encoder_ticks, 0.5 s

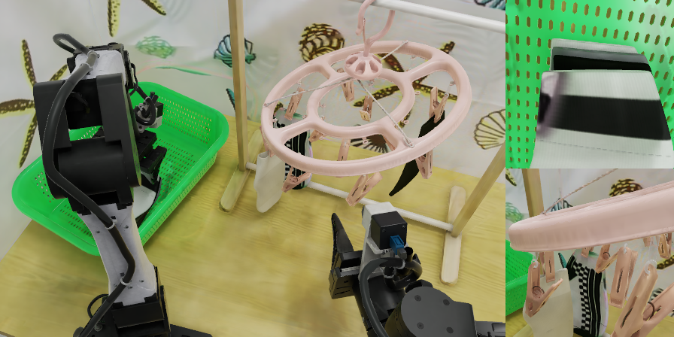R joints 96 32 18 17 72 -4, 141 -37 259, 91 41 1, 41 -91 3, 36. L joints 26 100 74 -66 1 35, 275 365 79, -2 -1 -100, -15 -99 1, 91. Camera -222 12 780, 62 14 -77, 24 -97 1
3139,2417,2251,2236,2868,2006,36,2343,3188,2891,1300,2055,2445,91

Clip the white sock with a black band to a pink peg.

3160,2340,2260,2132,2895,2042,36,2343,3188,2891,1300,2055,2445,92
